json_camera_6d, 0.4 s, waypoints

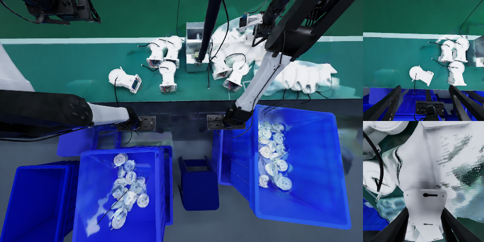R 384 -427 534, 6 18 98, 17 -97 17, 59. L -304 -309 308, -3 -33 94, 100 -5 1, 95. Camera 569, 0 -17 -99
{"right": {"position": [0.384, -0.427, 0.534], "rotation": [-0.984, -0.155, 0.085, 0.168, -0.971, 0.173], "gripper": 0.059}, "left": {"position": [-0.304, -0.309, 0.308], "rotation": [-0.043, -0.941, -0.335, 0.999, -0.050, 0.013], "gripper": 0.095}}

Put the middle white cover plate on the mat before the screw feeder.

{"right": {"position": [0.381, -0.427, 0.506], "rotation": [-0.985, -0.153, 0.081, 0.164, -0.975, 0.150], "gripper": 0.044}, "left": {"position": [-0.304, -0.309, 0.308], "rotation": [-0.043, -0.941, -0.335, 0.999, -0.050, 0.013], "gripper": 0.095}}
